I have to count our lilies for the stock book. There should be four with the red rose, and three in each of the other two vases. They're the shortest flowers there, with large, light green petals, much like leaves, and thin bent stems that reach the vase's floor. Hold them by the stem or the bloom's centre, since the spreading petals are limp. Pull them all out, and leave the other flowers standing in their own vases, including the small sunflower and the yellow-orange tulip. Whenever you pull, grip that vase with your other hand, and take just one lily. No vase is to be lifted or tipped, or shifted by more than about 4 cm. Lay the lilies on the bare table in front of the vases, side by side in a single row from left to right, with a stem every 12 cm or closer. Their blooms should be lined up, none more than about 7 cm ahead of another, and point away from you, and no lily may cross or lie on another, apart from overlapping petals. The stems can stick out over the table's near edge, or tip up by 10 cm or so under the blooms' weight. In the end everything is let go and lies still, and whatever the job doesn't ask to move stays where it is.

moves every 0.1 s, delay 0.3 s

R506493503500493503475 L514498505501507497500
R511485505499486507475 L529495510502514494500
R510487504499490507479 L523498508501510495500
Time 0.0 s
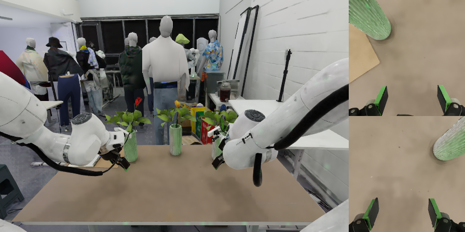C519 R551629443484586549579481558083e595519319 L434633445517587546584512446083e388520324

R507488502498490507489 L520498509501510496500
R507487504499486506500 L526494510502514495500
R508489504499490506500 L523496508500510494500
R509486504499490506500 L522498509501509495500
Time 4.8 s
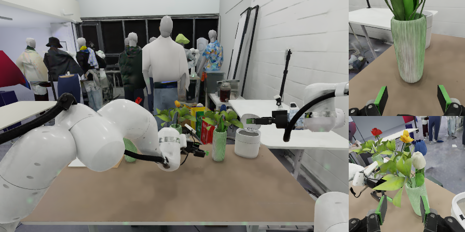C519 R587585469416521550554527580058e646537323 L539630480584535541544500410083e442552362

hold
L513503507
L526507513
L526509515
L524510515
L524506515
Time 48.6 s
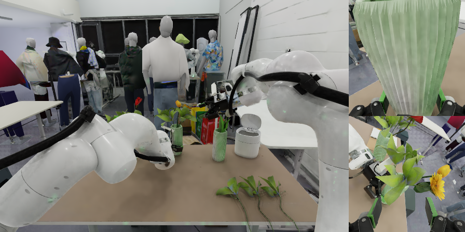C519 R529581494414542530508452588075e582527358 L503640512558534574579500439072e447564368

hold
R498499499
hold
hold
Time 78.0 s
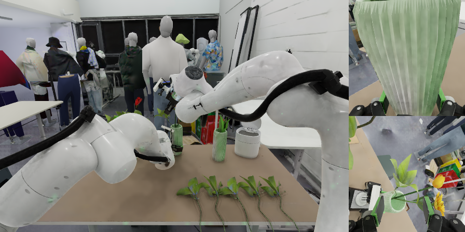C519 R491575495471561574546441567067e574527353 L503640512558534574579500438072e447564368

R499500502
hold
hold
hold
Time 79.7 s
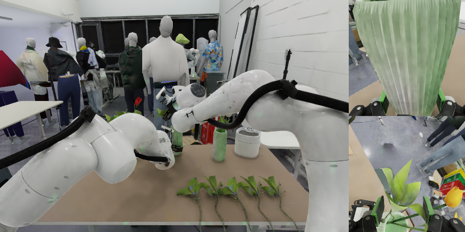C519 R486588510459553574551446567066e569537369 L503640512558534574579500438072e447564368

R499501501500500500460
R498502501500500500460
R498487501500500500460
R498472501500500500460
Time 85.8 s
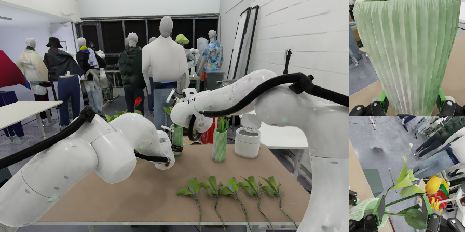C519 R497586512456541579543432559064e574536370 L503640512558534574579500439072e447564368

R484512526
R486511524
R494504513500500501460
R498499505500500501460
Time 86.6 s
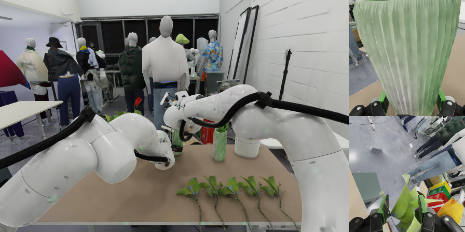C519 R489592526455541580544432559050e565550380 L503640512558534574579500439072e447564368

R500495499500494500460
R499491498500493501490
R501484496501489501490
R499488495502492500490
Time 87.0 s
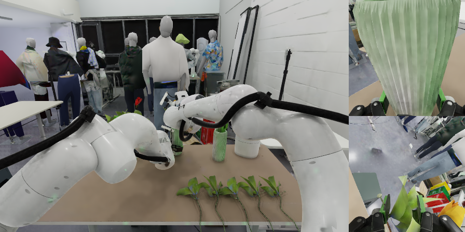C519 R488592526454541579543432560048e566550381 L503640512558534574579500439072e447564368

R499479495502489502460
R495474493502484501461
R495459495503483503461
R496457497502485503461
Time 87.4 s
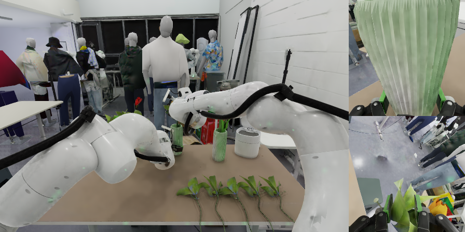C519 R488586524444539573536432564039e577549384 L503640512558534574579500438072e447564369

R489454498502488502490
R490450501502491502490
R494446504502495502490
R494449505501497502490
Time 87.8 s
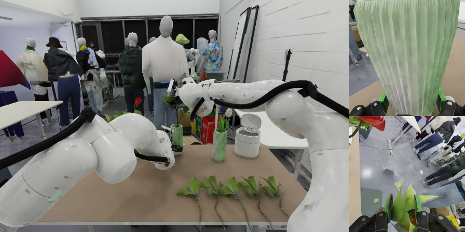C519 R486571522428535560523431568039e589550387 L503640512558534574579500438072e447564369

R495449506
R497448506501500501490
R498470504
R498494502
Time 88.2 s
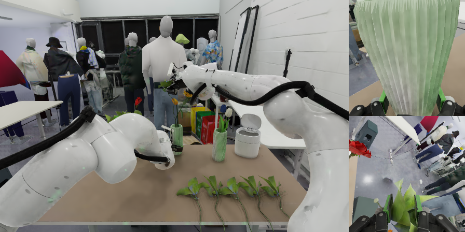C519 R483549523423532555520430568039e586551387 L503640512558534574579500438072e447564369

R500506502
hold
R500497499
hold
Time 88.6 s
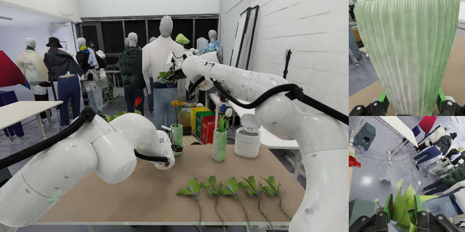C519 R482539524423531556521430568039e581552388 L503640512558534574579500438072e447564369

hold
hold
hold
hold
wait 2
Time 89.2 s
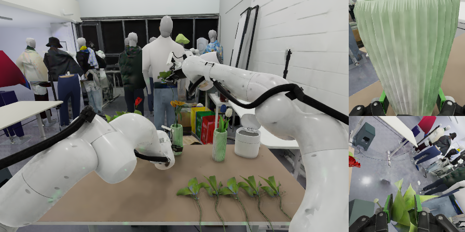C519 R482539524423531556521429568039e581552387 L503640512558534574579500438072e447564369

hold
hold
hold
hold
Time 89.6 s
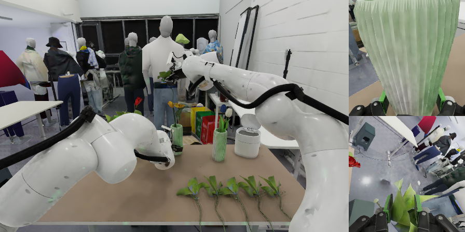C519 R482539524423531556521429568039e581552387 L503640512558534574579500438072e447564369

R502507487497504497490 L499500498500500500514
R505513473493509494490 L498500498500500500511
R507514468493511493490 L498500498500500500511
R507514469494510494490 L500496500500500500505
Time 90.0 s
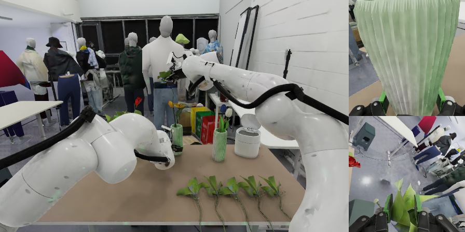C519 R482539523424532556521430568039e581550386 L503640512558534574579500438072e447564369

R506518473494510494490 L501492501
R507516474494510494490 L500493500
R505512471494511495490 L491491489
R507514471493511494490 L483488479
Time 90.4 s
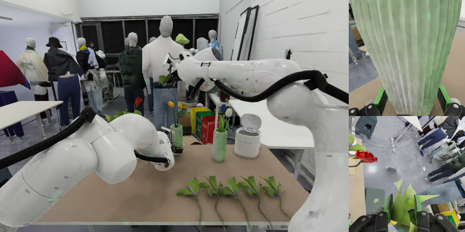C519 R484545511435544561523435572039e583537373 L502642511558535574579500438083e447563368

R507515473494510494490 L482486475
R506512472494510494490 L482485476501500499500
R508514472494511494490 L481487478
R506513473494510495490 L481486479502500499500
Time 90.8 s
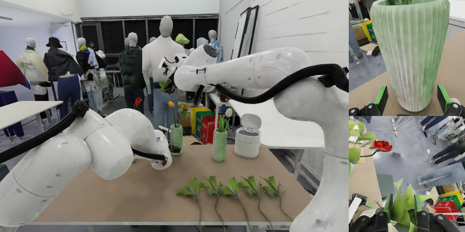C519 R486551498448556565529440575039e582529360 L498638507557535574579500439082e445558365

R505512472495509495490 L479483480502500498500
R507513473494510494490 L477483480503500498500
R506513472494510494490 L477483480503500498500
R506511472494509495490 L477481481503500497500
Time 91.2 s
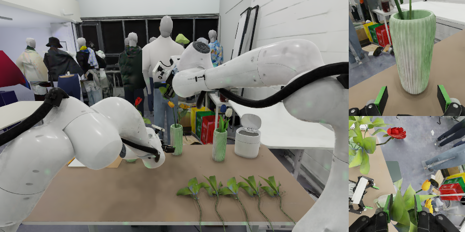C519 R488556486462566565534445576039e581524350 L490633498558534574579500439082e439546358

R507512473494509495490 L477481483503500498500
R506513472494510494490 L474480483503500498500
R502506483497506497490 L485487489
R503507485497506497490 L486487489502501498500e486489489
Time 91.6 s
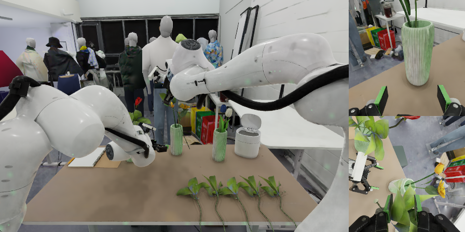C519 R491562474477575562540449576039e581522343 L480626491558529576579500439082e431537353

R506512481496508496490 L481485488503500498500e481488488
R505515471494509494490 L474481483504500497500
R501506481497505497490 L482485488503500498500
R504510486497506497490 L482486490502501498500
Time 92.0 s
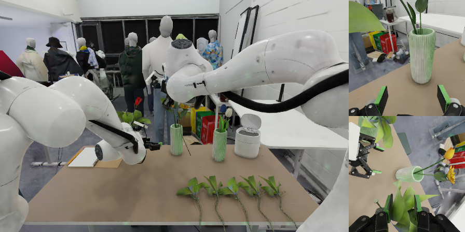C519 R492567466488580559545451575039e580521339 L472620486559525577579500439082e421530349

R505517484496508496490 L482486487503501498500
R504521475494509495490 L473481483504500497500
R501510485497505498490 L480486488503500498500
R503514488497505497490 L483489489502500499500
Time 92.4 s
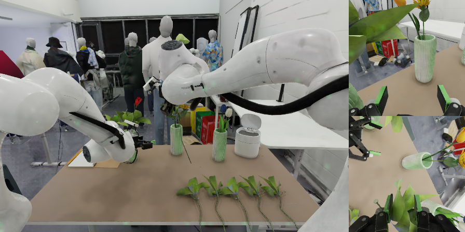C519 R494572457499584554549453573039e580521337 L464614481560521578579500439082e408525346

R505522484495507496490 L482488488502500499500
R504528478494508495490 L471482482504500497500e477495473
R501514489497505497490 L473481485504500497500e477496476
R502516490498505497490 L473482483504500498500e477497474
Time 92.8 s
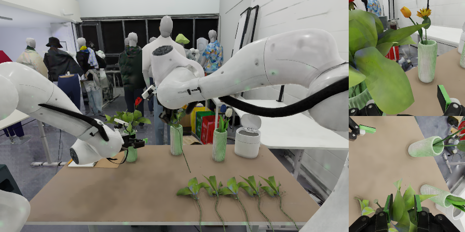C519 R496579449509587548554455572039e579521337 L456609476560516578579500439082e389522344

R503524486496507496490 L476486483504500498500
R503532481495508495490 L474486483504500497500
R501518490497505498490 L482490488503500498500
R502517491497505498490 L483490489503501498500
